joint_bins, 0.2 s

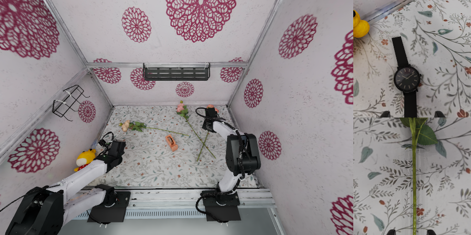R joints 4 104 70 -29 13 25, 429 -312 90, 47 -20 -86, -41 -91 -1, 31. L joints -12 66 23 -17 -41 -50, 253 360 75, 52 56 -64, 75 -66 3, 43. Camera -62 -60 797, 64 0 -77, -1 -100 0

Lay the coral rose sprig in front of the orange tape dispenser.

128 135 126 138 129 129 82 149 113 132 131 153 170 118
